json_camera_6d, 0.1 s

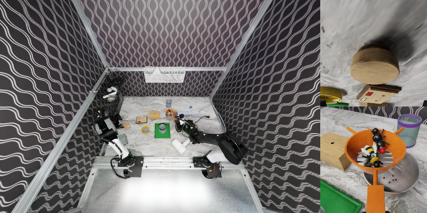R 153 132 881, -49 -40 77, 86 -35 37, 16. L -366 159 905, 39 43 81, -41 -71 57, 92. Camera 887, -1 -63 -78
{"right": {"position": [0.153, 0.132, 0.881], "rotation": [-0.121, -0.851, -0.512, 0.861, -0.346, 0.372], "gripper": 0.016}, "left": {"position": [-0.366, 0.159, 0.905], "rotation": [-0.826, 0.556, 0.098, -0.409, -0.709, 0.574], "gripper": 0.092}}

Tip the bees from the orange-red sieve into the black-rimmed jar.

{"right": {"position": [0.134, 0.155, 0.836], "rotation": [-0.053, -0.950, -0.308, 0.895, -0.182, 0.406], "gripper": 0.009}, "left": {"position": [-0.366, 0.159, 0.905], "rotation": [-0.825, 0.556, 0.097, -0.410, -0.708, 0.575], "gripper": 0.093}}
